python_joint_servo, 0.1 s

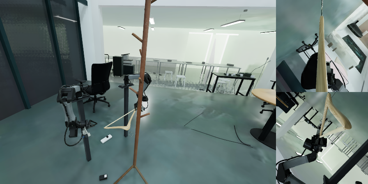R joints -32 166 71 -38 -65 -2, 266 -298 703, 24 92 -32, -72 -5 -70, 61. L joints 10 167 49 46 61 -68, 288 211 667, 31 -84 -46, 79 -4 61, 12. Camera 1148 -680 1417, -63 67 -38, 71 70 5
right.servo_j([-0.563, 2.895, 1.248, -0.655, -1.132, -0.036])
right.gripper.move(0.061)
left.servo_j([0.179, 2.906, 0.852, 0.805, 1.067, -1.181])
left.gripper.move(0.012)

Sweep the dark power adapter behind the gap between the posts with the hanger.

right.gripper.move(0.060)
left.servo_j([0.188, 2.886, 0.834, 0.805, 1.157, -1.186])
left.gripper.move(0.000)
